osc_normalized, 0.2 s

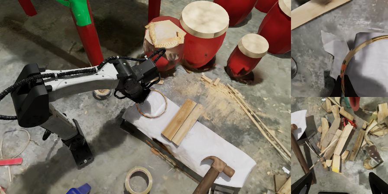R 274 -352 312, 48 2 -87, 2 -100 -1, 94. L 310 318 104, 22 11 -97, 43 -91 0, 5. Camera 154 5 797, 23 38 -89, 85 -52 -1

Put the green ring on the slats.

[0.000, 0.000, 0.000, 0.000, 0.000, 0.000, -1.00, 0.003, -0.006, 0.146, 0.000, 0.004, 0.000, 0.99]
